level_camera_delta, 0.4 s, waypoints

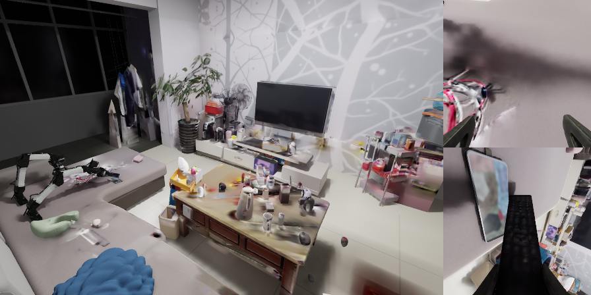R -1275 1237 2107, 52 61 60, 32 -79 53, 45. L -1723 1215 2050, 63 69 -36, -49 -1 -87, 93. Camera 1366, 0 40 92, 100 0 0

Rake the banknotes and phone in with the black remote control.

R472518462480502513455 L500500500500500500501
